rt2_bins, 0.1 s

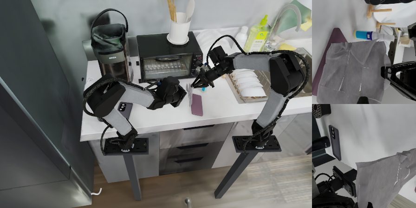R 266 -28 145, -4 76 -65, -5 -65 -76, 8. L 224 22 138, 60 -65 -46, 25 -40 88, 0. Camera -481 180 902, 64 -1 -77, -2 -100 0

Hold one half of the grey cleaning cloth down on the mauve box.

0 128 128 128 129 128 128 244 128 128 128 128 128 128 255
